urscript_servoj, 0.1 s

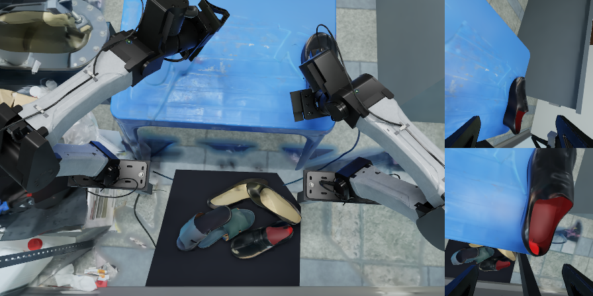R joints 38 63 49 -61 12 21, 192 -206 625, 33 0 -94, 24 -97 8, 92. L joints -37 78 59 -16 7 -74, 321 48 714, 58 -58 -58, 26 -54 80, 83. Camera -104 4 1455, 20 1 -98, 6 -100 0
servoj([0.6594, 1.0948, 0.8573, -1.0598, 0.2081, 0.3736]) # right
rq_move(1) # right
servoj([-0.6371, 1.3601, 1.0325, -0.2864, 0.1182, -1.2911]) # left
rq_move(25) # left

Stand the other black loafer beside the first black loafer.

servoj([0.8306, 1.0793, 0.8478, -1.1110, 0.2555, 0.4264]) # right
rq_move(0) # right
servoj([-0.5579, 1.3637, 1.1123, -0.3795, 0.0855, -1.2928]) # left
rq_move(24) # left
